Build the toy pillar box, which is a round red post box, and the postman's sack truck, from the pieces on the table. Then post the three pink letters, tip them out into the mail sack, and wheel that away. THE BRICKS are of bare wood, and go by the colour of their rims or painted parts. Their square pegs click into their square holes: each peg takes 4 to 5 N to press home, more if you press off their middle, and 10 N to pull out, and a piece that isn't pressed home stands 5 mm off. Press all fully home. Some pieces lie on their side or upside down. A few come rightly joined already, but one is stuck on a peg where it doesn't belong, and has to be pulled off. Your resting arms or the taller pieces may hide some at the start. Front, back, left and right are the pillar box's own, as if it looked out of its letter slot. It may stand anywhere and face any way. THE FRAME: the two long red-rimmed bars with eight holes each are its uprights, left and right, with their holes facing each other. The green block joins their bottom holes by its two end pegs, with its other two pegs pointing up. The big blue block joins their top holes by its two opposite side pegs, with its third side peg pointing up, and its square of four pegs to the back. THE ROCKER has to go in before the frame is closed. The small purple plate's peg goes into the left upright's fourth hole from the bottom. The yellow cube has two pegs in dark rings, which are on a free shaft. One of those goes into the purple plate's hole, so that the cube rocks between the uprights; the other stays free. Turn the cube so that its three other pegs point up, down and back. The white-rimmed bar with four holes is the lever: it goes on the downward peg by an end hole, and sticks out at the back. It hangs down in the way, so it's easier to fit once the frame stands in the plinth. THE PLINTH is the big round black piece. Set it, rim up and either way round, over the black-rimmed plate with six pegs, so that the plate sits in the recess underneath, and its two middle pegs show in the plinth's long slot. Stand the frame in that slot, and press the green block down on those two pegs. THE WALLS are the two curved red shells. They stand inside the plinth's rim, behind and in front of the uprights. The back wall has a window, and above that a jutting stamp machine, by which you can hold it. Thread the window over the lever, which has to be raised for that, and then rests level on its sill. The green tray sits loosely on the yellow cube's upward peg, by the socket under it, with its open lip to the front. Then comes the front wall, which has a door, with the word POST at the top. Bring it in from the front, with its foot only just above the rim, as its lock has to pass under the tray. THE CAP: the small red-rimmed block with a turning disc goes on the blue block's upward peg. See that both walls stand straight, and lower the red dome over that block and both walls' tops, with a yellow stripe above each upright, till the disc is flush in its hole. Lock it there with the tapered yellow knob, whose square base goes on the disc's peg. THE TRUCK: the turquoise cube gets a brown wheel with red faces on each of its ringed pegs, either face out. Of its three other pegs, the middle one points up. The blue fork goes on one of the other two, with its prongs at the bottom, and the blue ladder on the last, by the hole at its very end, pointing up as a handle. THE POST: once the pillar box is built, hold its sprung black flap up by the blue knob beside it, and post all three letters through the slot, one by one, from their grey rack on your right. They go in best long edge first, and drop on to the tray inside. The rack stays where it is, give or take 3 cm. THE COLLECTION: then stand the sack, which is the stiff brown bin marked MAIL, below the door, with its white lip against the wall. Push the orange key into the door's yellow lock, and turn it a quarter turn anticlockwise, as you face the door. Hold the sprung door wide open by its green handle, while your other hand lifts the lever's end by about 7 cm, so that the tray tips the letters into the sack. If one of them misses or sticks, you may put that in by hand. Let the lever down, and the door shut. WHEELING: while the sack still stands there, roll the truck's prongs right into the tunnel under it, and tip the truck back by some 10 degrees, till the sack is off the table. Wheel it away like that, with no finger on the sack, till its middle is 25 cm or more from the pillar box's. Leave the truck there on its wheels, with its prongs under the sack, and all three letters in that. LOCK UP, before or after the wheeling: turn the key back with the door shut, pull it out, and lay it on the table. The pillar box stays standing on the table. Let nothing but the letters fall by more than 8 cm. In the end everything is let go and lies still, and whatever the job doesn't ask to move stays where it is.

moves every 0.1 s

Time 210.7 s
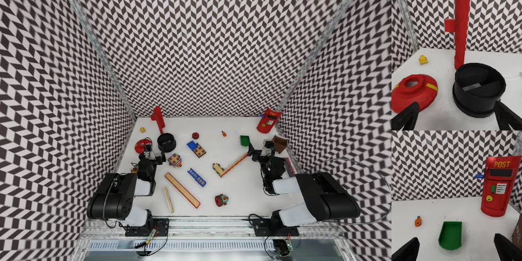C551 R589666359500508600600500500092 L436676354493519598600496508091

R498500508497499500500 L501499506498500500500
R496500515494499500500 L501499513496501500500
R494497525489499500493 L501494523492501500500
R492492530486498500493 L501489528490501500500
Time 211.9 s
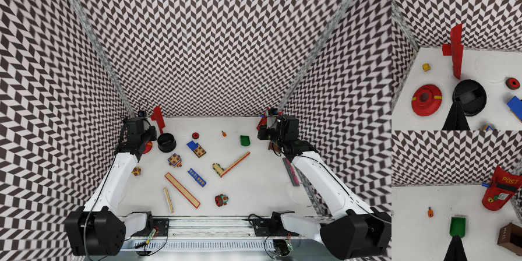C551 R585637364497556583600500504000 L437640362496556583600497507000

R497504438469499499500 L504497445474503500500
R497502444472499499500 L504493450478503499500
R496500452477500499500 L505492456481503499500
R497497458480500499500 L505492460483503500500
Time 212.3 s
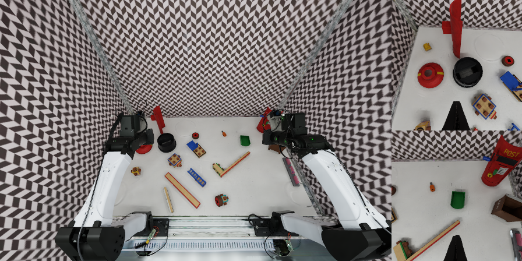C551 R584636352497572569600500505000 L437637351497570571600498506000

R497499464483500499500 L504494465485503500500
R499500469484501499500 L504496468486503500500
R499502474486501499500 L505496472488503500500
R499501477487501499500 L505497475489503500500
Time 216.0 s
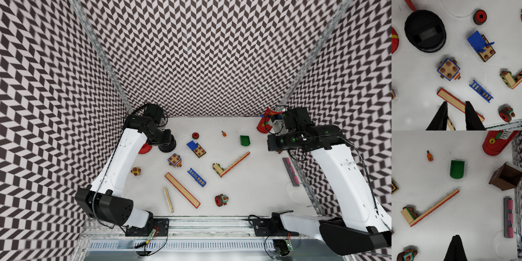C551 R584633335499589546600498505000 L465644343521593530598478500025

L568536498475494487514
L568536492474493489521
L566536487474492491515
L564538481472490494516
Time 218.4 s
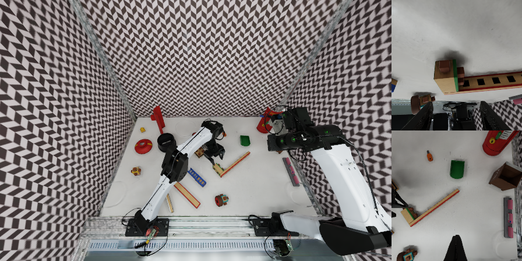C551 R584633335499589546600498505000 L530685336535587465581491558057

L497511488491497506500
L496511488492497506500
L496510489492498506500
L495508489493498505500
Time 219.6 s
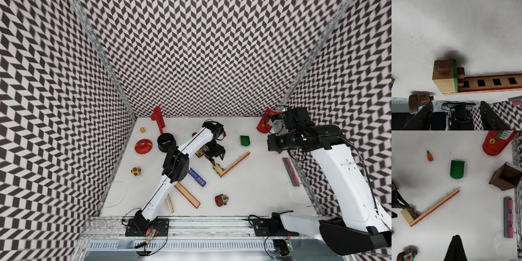C551 R584633335499589546600498505000 L531686335534587464580493560057

L494508490494499505500
L494508490494499505500
L494508490494499505500
L493508490494499505500
L493508490494499505500
L494508490494499505500
L494508490494499505500
L493508490494499505500
L494508490494499505500
L494508490494499505500
L494508490494499505500
L494508490494499505500
L493508490494499505500
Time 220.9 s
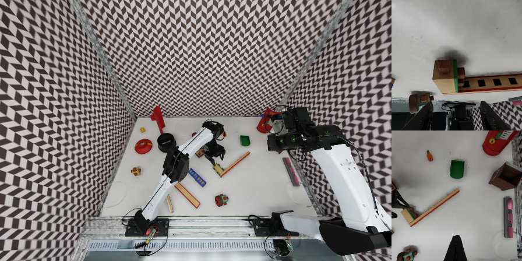C551 R584633335499589546600498505000 L531686335534587463580494560057

L494508490494499504500
L495507492495499504500
L496506493496499503500
L498504496498499501500
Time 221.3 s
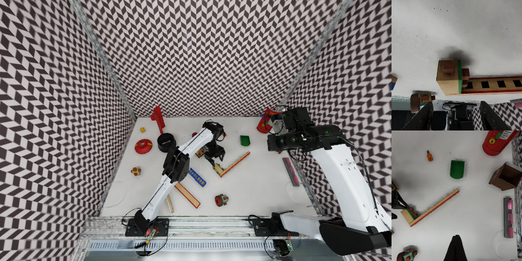C551 R584633335499589546600498505000 L530687334533586462580496560057

L501503498500500500500
L500507495499500501500
L500508492498499501500
L498508491497499502500
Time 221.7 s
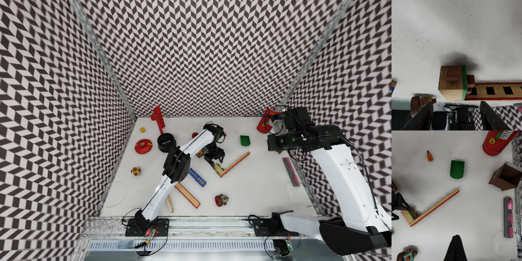C551 R584633335499589546600498505000 L530691332530586459580500560057

L500506493
L503502496
L503502496
L504500496
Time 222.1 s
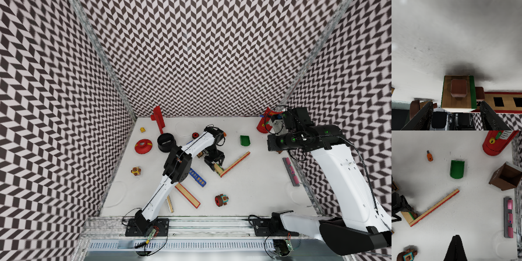C551 R584633335499589546600498505000 L530694330530586458580502560057

L504498497
L504498497
L503499496
L502498497
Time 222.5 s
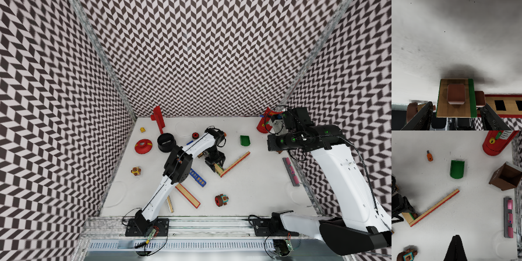C551 R584633335499589546600498505000 L531696329530586458580502560057

L501497499
L501495499
L501494499
L500493499
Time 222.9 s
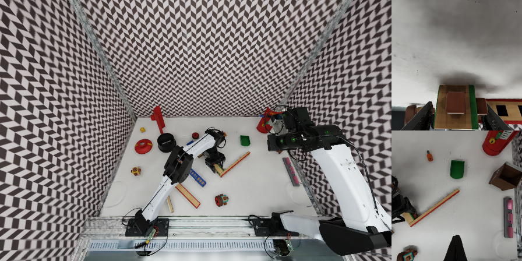C551 R584633335499589546600498505000 L532698329530586458580502560057

L500491500
L500491500
L500491500
L500491500
L500491500
L500491500
L500492500
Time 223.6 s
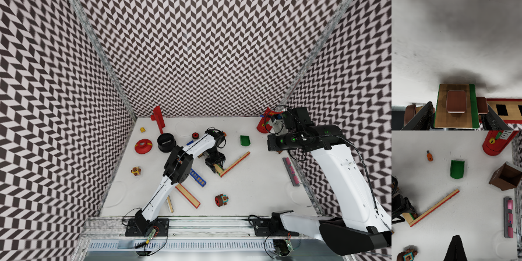C551 R584633335499589546600498505000 L532697329530586458579501561057

L500493500
L500496500
hold
hold
hold
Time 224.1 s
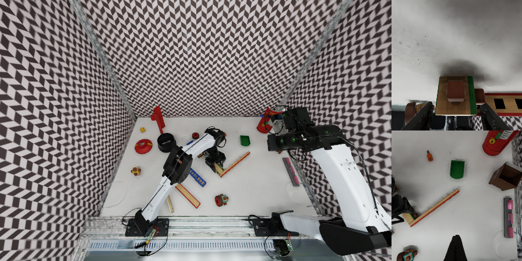C551 R584633335499589546600498505000 L532696329531586459579500561057

L499500500500500500460
L499500500500500500460
L500499500500500500461
L498501500500500501469
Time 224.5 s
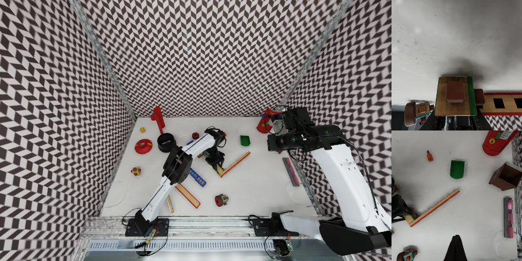C551 R584633335499589546600498505000 L532695329532586459579500561032

L498501500500500501469
L498501500500500501469
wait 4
L499496499
L499493499
L499488499
L499483499
L500478499
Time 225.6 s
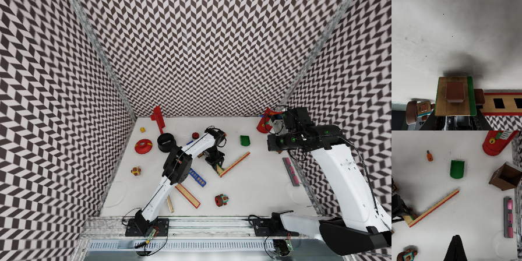C551 R584633335499589546600498505000 L532694329530586459579501561032

L501474500501501499490
L502478502505503499490
L502483503507505500490
L502486504511507500490
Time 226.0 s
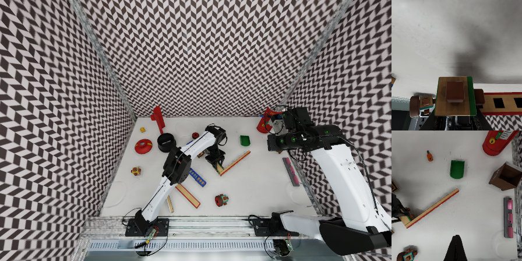C551 R584633335499589546600498505000 L531690329528588461580501560032

L503487507514509500490
L503488510517510501490
L503488513519511501490
L504488518523513501490
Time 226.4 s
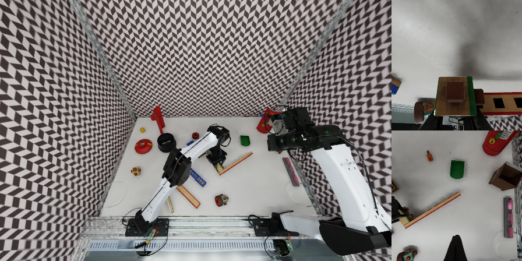C551 R584633335499589546600498505000 L531688330521593471585497552032

L505486521527515502490
L506481525531516503490
L506478527533517504490
L507475529535517505490
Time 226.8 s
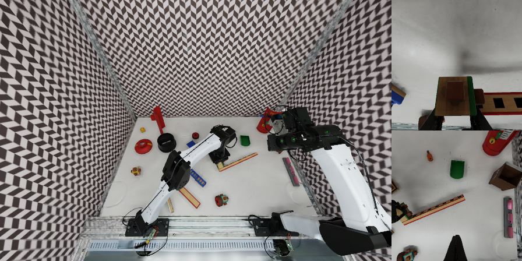C551 R584633335499589546600498505000 L532683334513599493592490537032

L507473531536516506490
L508477532538515507490
L510481532539514507490
L512492528540512507490
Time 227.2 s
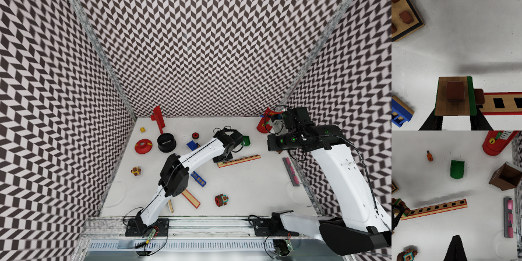C551 R584633335499589546600498505000 L532679337506598518597490521032

L515499526541511506490
L514501522541509504490
L514498520541507501490
L511490519539505499490
